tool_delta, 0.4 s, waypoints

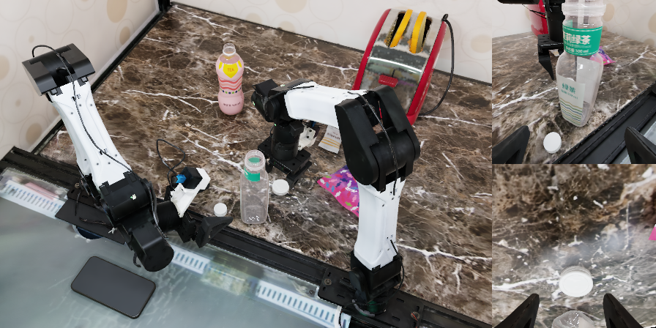R 79 886 665, -1 100 0, 75 1 -66, 62. L -66 822 547, 82 29 48, 51 -1 -86, 94. Camera 929, 0 79 62, 100 0 0

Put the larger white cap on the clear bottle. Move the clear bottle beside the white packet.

R494504526498500498499 L486502560492514504500
